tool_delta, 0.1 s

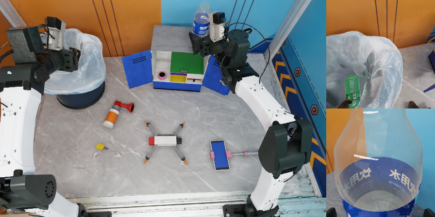R 142 540 603, -44 9 89, 89 0 45, 89. L -306 516 482, 8 55 83, 99 7 -14, 60. Camera 860, 0 88 47, 100 0 0

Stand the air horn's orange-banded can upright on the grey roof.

R530500456500502500502 L490523471506488503499
